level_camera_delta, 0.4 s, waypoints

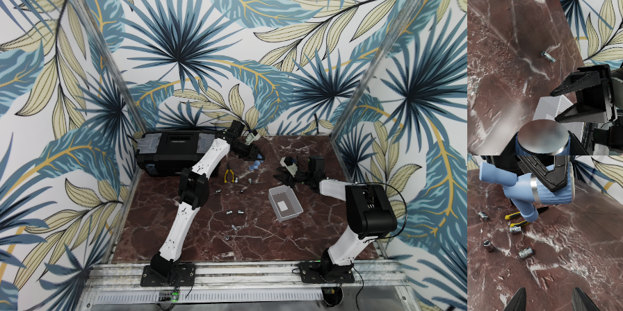R 215 784 494, -81 40 43, 47 0 88, 38. L 132 739 547, 84 54 -9, 45 -77 -46, 36. Camera 896, 1 79 61, 100 -1 0

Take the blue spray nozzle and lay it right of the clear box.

R471478500520495515501 L516477499487500483489
